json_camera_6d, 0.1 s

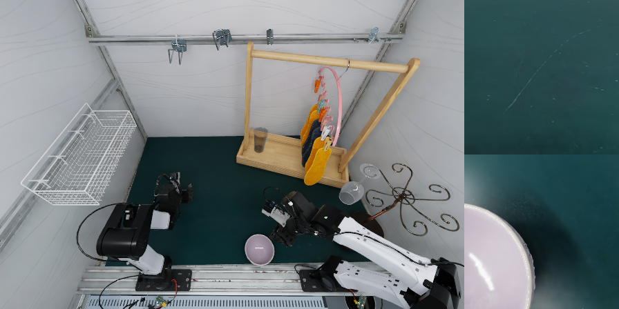R 162 288 734, -44 48 76, 58 -50 65, 51. L -244 155 946, 2 -37 93, 100 -2 -3, 91. Camera 866, -1 -66 -75
{"right": {"position": [0.162, 0.288, 0.734], "rotation": [-0.686, -0.725, 0.054, 0.577, -0.497, 0.648], "gripper": 0.051}, "left": {"position": [-0.244, 0.155, 0.946], "rotation": [-0.033, -0.927, -0.373, 0.999, -0.022, -0.034], "gripper": 0.091}}

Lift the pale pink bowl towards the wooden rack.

{"right": {"position": [0.156, 0.314, 0.751], "rotation": [-0.708, -0.697, 0.114, 0.578, -0.478, 0.661], "gripper": 0.050}, "left": {"position": [-0.244, 0.155, 0.946], "rotation": [-0.032, -0.927, -0.374, 0.999, -0.021, -0.034], "gripper": 0.091}}
